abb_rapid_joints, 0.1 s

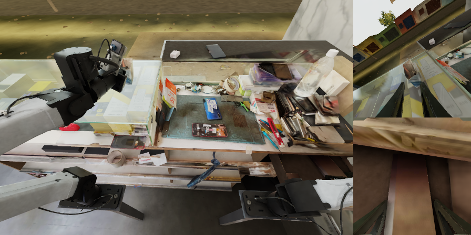R joints -88 133 72 -35 -44 -101, 126 -656 -72, 69 10 -72, 17 -99 3, 90. L joints -19 58 43 4 -14 27, 359 228 283, 98 -8 -19, -17 -86 -48, 32. Camera -90 -1 549, 64 5 -77, 5 -100 -2
T_ROB_R: MoveAbsJ [-88.1,132.8,71.9,-35.3,-43.8,-101.0], vmax, fine, tool0;
T_ROB_R: g_MoveTo 90.1;
T_ROB_L: MoveAbsJ [-19.3,58.2,42.7,4.2,-14.4,26.5], vmax, fine, tool0;
T_ROB_L: g_MoveTo 32.2;

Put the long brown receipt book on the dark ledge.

T_ROB_R: MoveAbsJ [-87.5,133.9,71.6,-34.9,-45.6,-99.8], vmax, fine, tool0;
T_ROB_R: g_MoveTo 90.3;
T_ROB_L: g_MoveTo 31.8;
